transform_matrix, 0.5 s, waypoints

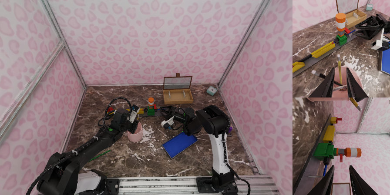R 422 -47 93, 46 89 1, 0 -1 100, 38. L 317 121 141, 64 -44 -63, -57 -82 0, 29. Camera -117 58 883, 63 0 -77, -1 -100 -1
right matrix: -0.886 -0.004 0.463 0.422 0.463 -0.007 0.886 -0.047 -0.001 1.000 0.008 0.093; gripper: 0.038
left matrix: 0.520 -0.570 0.636 0.317 -0.357 -0.822 -0.444 0.121 0.776 0.003 -0.631 0.141; gripper: 0.029

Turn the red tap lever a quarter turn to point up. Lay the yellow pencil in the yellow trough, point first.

right matrix: -0.883 0.003 0.468 0.440 0.468 -0.006 0.883 -0.015 0.006 1.000 0.003 0.091
left matrix: 0.511 -0.566 0.647 0.332 -0.350 -0.825 -0.445 0.112 0.785 0.001 -0.619 0.132; gripper: 0.028
